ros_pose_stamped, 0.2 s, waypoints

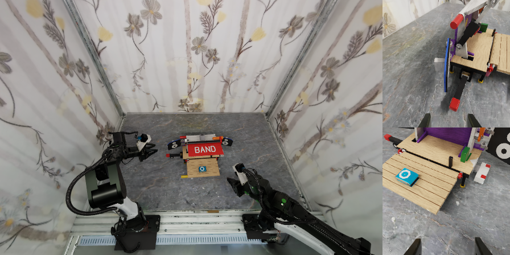R 180 -160 129, 70 45 -56, 54 -84 0, 51. L 344 257 142, 42 -83 -38, -89 -45 1, 35. Camera -127 63 893, 64 -2 -77, -1 -100 1
right_pose: {position: {x: 0.1802, y: -0.1598, z: 0.1293}, orientation: {x: -0.847, y: -0.250, z: -0.450, w: 0.132}}
right_gripper: {position: 0.0507}
left_pose: {position: {x: 0.3442, y: 0.2572, z: 0.1424}, orientation: {x: 0.708, y: -0.433, z: 0.474, w: 0.295}}
left_gripper: {position: 0.0353}

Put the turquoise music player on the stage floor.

right_pose: {position: {x: 0.1767, y: -0.1529, z: 0.1379}, orientation: {x: -0.832, y: -0.269, z: -0.462, w: 0.147}}
right_gripper: {position: 0.0501}
left_pose: {position: {x: 0.3442, y: 0.2572, z: 0.1423}, orientation: {x: 0.705, y: -0.437, z: 0.474, w: 0.295}}
left_gripper: {position: 0.0358}
